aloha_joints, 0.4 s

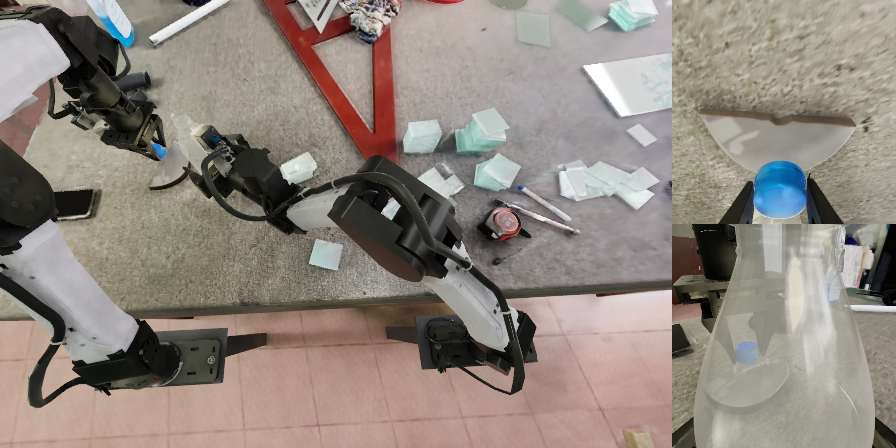R joints 54 145 90 51 1 0, 397 238 87, 60 79 -5, 80 -61 0, 91. L joints 8 126 108 -72 1 -72, 426 352 71, 2 -1 -100, 98 -19 2, 32. Camera 45 -8 557, 36 -4 -93, -5 -100 2
[0.133, 2.191, 1.888, -1.256, 0.017, -1.252, 0.35, 0.942, 2.523, 1.564, 0.899, 0.023, -0.008, 1.00]

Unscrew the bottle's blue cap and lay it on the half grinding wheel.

[0.115, 2.218, 1.774, -1.151, 0.010, -1.221, 0.00, 0.935, 2.292, 1.198, 1.003, 0.015, 0.003, 1.00]
